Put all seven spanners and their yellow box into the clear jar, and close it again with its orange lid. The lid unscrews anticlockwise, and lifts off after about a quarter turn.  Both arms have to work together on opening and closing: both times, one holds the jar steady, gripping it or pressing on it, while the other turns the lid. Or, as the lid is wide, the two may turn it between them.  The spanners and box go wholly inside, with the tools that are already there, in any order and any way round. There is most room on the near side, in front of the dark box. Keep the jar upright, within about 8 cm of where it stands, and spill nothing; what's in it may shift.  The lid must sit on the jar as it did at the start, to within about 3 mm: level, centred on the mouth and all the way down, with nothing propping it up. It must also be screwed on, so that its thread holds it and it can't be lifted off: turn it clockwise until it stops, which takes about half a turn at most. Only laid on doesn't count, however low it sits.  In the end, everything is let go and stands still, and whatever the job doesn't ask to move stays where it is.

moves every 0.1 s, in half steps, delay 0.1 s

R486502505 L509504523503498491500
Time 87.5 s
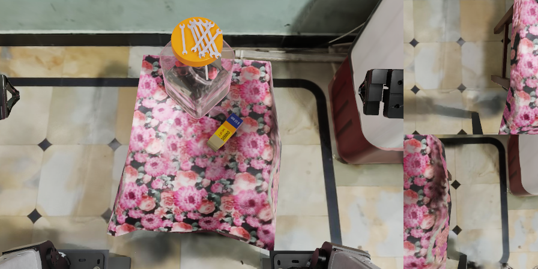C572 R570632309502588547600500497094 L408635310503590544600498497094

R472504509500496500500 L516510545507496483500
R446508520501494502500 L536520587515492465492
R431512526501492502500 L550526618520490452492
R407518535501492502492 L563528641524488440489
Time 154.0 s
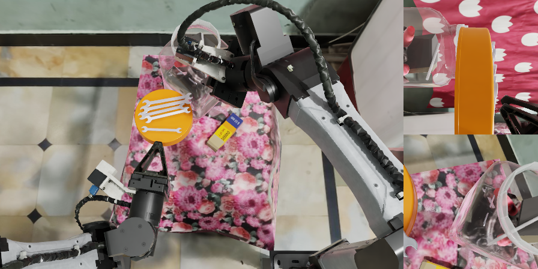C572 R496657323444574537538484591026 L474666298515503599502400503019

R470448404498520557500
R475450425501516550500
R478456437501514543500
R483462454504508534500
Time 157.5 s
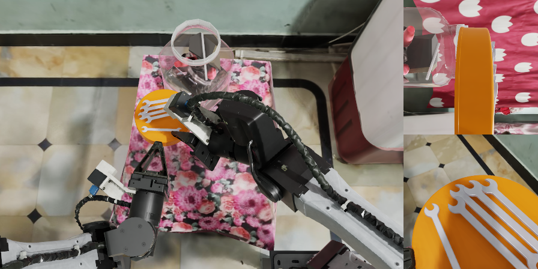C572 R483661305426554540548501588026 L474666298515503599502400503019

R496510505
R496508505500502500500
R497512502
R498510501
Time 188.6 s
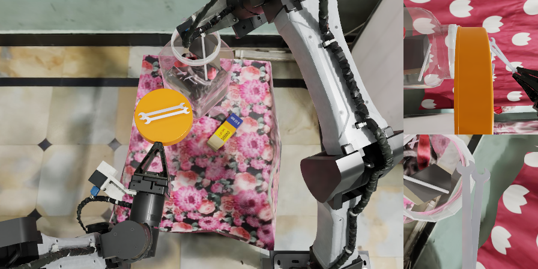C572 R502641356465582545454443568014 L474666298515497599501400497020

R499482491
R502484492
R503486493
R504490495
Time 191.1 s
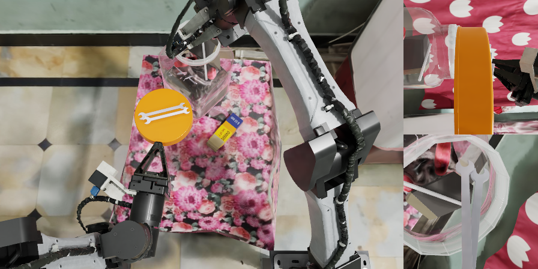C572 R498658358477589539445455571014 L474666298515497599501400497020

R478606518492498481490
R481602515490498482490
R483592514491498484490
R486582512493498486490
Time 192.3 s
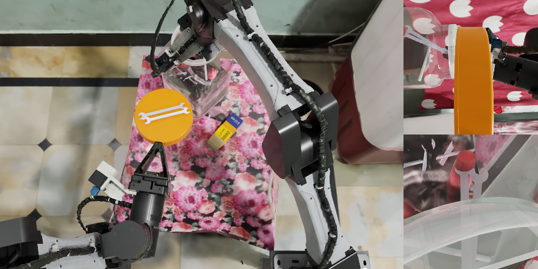C572 R493678362486593533439466572024 L474666298515497599501400497020

R496534498495498493500
R498536497495500493500
R498538494494500492500
R499536496493500493500
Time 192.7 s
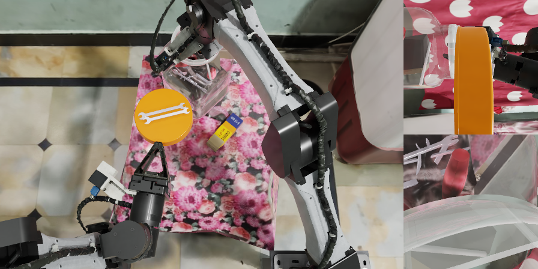C572 R492678362486593534439465571023 L474666298515497599501400497020

R501534494494500495500
R502520496
R504506495
R504502492
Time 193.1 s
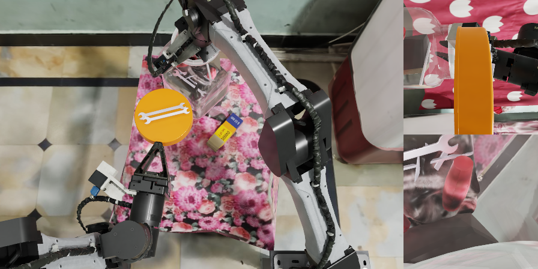C572 R491682363487593533438466571022 L474666298515497599501400497020

R504502492
R504502492
R504502492
R504502492
R504502492
R504502492
R504502492
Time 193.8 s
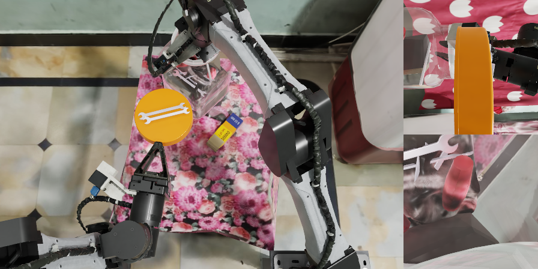C572 R492682363488593534438466571022 L474666298515497599501400497020

R504502492
R504502492
R506488488496500501500
R509474482495500503500
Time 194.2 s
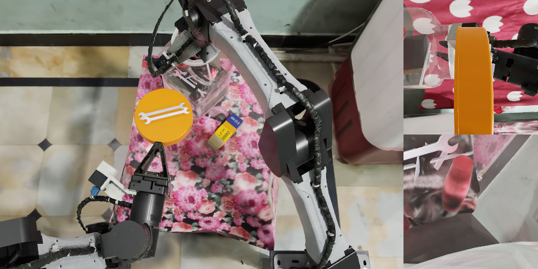C572 R492682363488593534438466571022 L474666298515497599501400497020

R516444474497502509500
R523416467496502515500
R527388465499502520500
R522370475505504525500
R516352491516508537500
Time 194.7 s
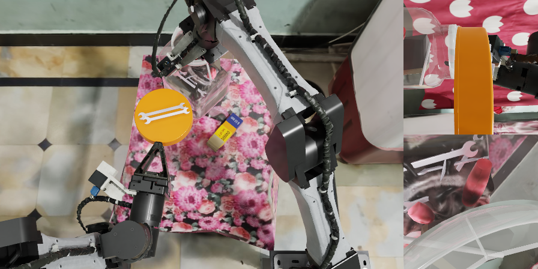C572 R495674355485595527439469573022 L474666298515497599501400497020

R511338502522512546500
R499342491519522560500
R490354478512530570500
R477388455495540577505
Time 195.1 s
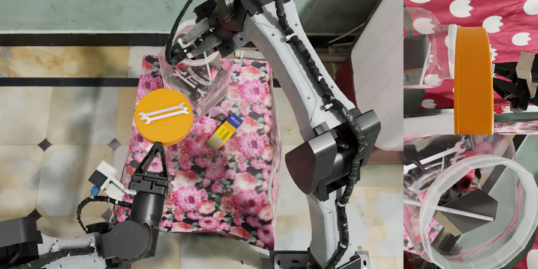C572 R499658349472591529452461579022 L474666298515497599501400497020

R465408449486546585505
R460428442477548586506
R460436442474550589500
R461432447475550587500
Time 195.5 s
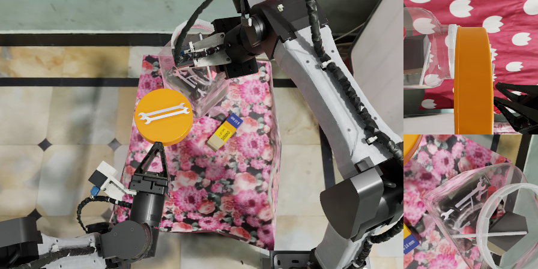C572 R499656332452585520485469594029 L474666298515497599501400497020

R463430446475550587500
R465428453481544581500
R468428461485540573500
R471430476493534563500
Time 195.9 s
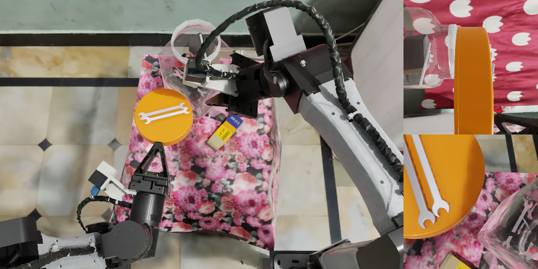C572 R497658316434573517516492598029 L474666298515497599501400497020

R474434484497528556500
R478440493505518543500
R482446498511512534500
R482442512517506527500
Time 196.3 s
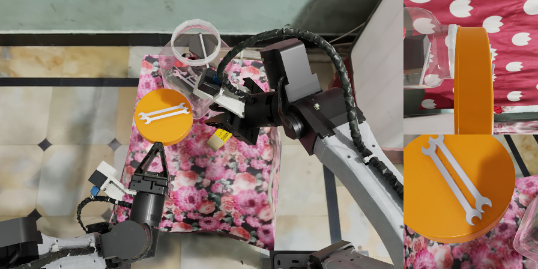C572 R498659309426565519530506595029 L474666298515497599501400497020

R481440522520502522500
R479436529524500520500
R482436530524500517500
R480438528524498517500
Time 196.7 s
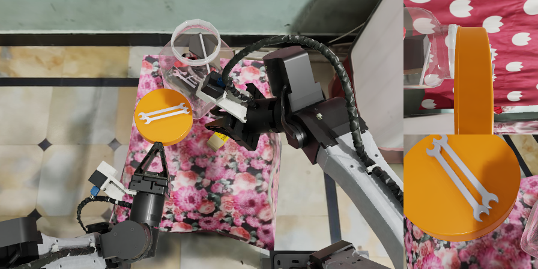C572 R498659308425564520532508594029 L474666298515497599501400497020

R482440527524498517500
R484442526523498516500
R487448524521498512500
R490460521516500509500
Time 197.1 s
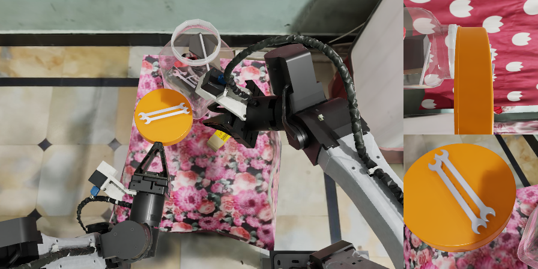C572 R496655309422559522531505595029 L474666298515497599501400497020

R494476516511500505500
R498492508
R501500504
hold
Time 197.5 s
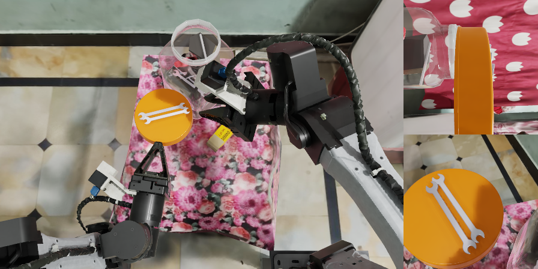C572 R495651311421555525530501595029 L474666298515497599501400497020

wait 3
R502504499
R502504499
R503504501
R502504499
R502504499
R484504511506504505500
R467504525512508511500
R455520526511506509500
R449536521505504504500
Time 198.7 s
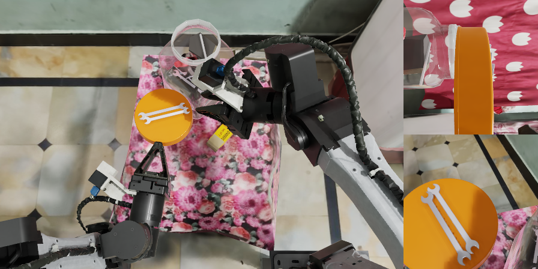C572 R492651313419551528531498595029 L474666298515497599501400497020

R460544516500502500500
R472548509
R486544505497502499500
R494542502
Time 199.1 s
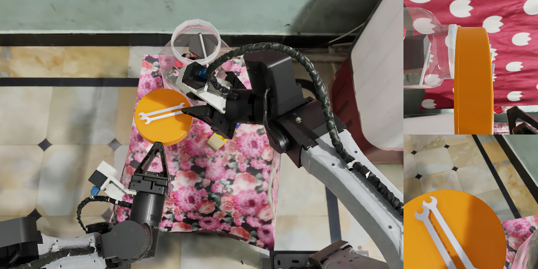C572 R487655314419551528531498595029 L474666298515497599501400497020

R497538502
R497538499
R497536499
R497534499496500498500
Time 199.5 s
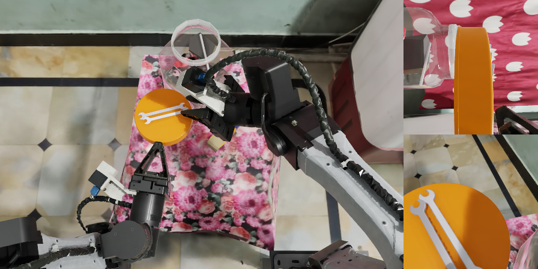C572 R487658314419551528531498595029 L474666298515497599501400497020

R499534498
R498534497
R499530496
R499526496
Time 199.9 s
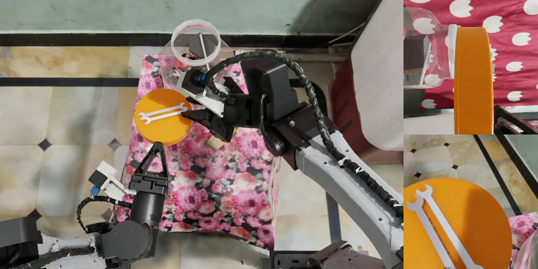C572 R487660314419552527531498595029 L474666298515497599501400497020

R498524497
R498522497
R498522497
R499524496
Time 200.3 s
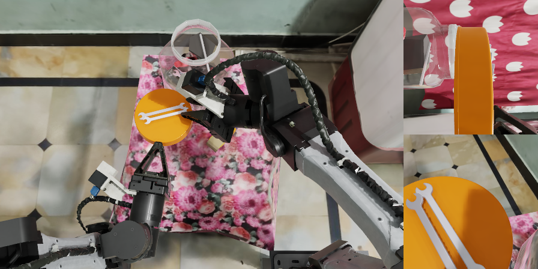C572 R487661314419551527531498595029 L474666298515497599501400497020

R499520496
R499512498
R499508498
R501508497
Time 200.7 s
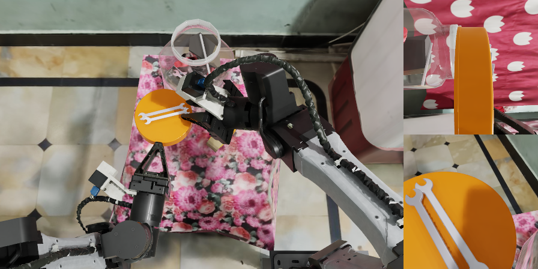C572 R486662314419551527531498595029 L474666298515498599502400498020

R502508499
R502508499 L500496500
R502506499 L500496500
R502506499 L502496499
R503506498 L502496499
R503506498 L500496500
R502504499 L500496500
R503506498 L500496500
R502504499 L500496500
R502504499 L500496500
R502504499 L500496500
R502504499 L500496500
R502504499498502497472 L500496500
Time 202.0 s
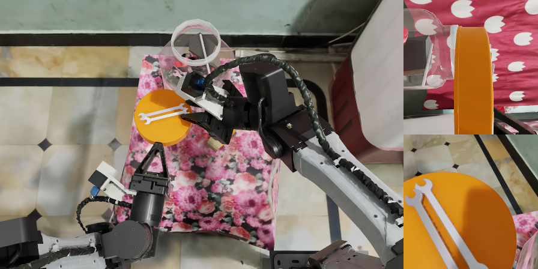C572 R486662314419551527531498595029 L474666298515498599502400498020

R502504499498502497472
R502504499499502498485 L500496500
R502502499499502498485 L500496500
R502502499499500498485 L500496500
L500496500
L500496500
L500496500
L500496500
hold
L500496500
L500496500
hold
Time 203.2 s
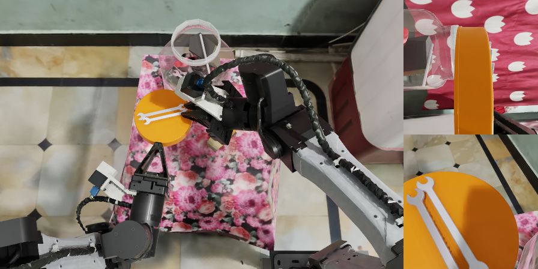C572 R486662314419552527531499595016 L474666298515498599502400498020

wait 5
R501496502
R501492502
R501480502
R501470502
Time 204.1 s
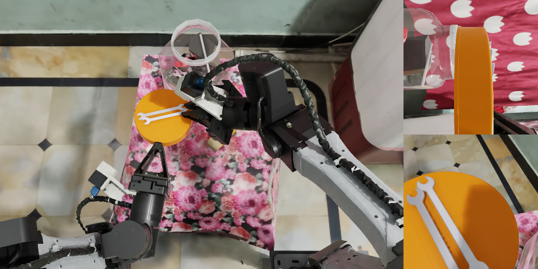C572 R486662314419553526531499595016 L474666298515498599501400497020

R501444502502500496490
R500420500505500494490
R499388506513498486490 L500504500
R497366509519494482490 L503514501497500509490
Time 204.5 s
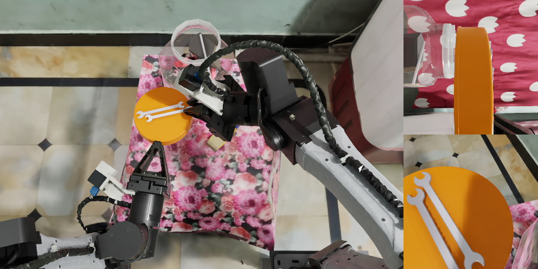C572 R488656314424560526533500594016 L474663298515495599495400496020

R503368537526490475490 L503520501496500515490
R514392559527490465490 L503520501496500515490
R529442592524490457490 L501518502496500512490
R541476615523490452490 L500514500497500509490
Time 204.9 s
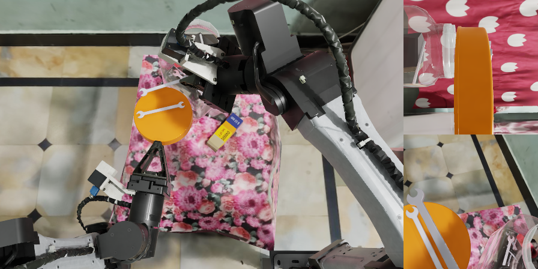C572 R487637323434568531527483595016 L474665298515497599499400497020

R552508632525490451490 L500508500
R554524638528490452490 L502504499
R544530623528488459490
R536528612528488466490
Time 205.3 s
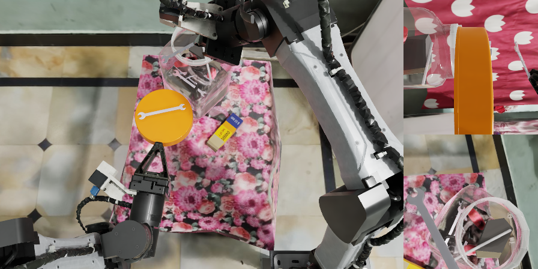C572 R495644345454582535518471594016 L474666298515498599502400498020

R527520596526490475490
R522510589528490481490
R515498575526492489490
R508490565524494493490
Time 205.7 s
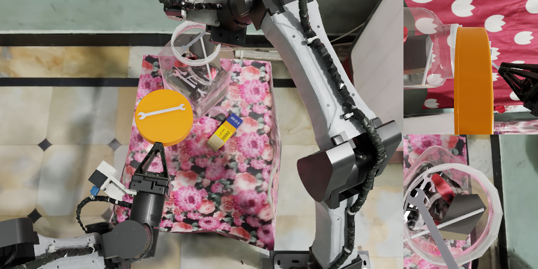C572 R499653356467587537508464593016 L474666298515498599502400498020

R502476549522496500490
R496468539519496506490
R493466529517498510490
R492464527515498511490
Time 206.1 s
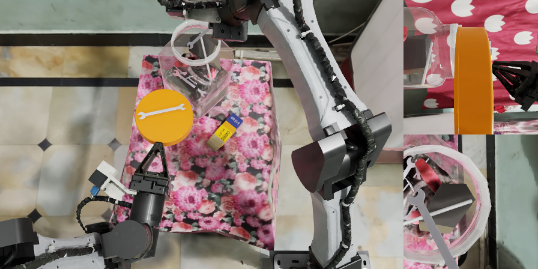C572 R501655358470587538505461592016 L474666298515498599502400498020

R492466527515498511490
R491466526515498511490
R490470524514498513490
R489476520511498509490
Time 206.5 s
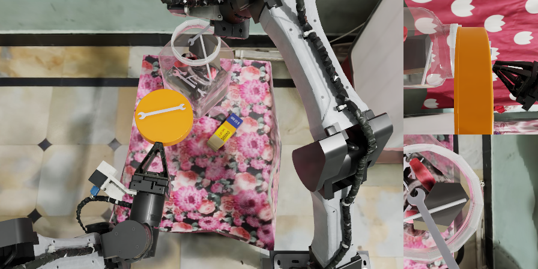C572 R501653360469586541506459591016 L474666298515498599502400498020

R487480514508498509490
R490486507506498505490
R494494502
hold
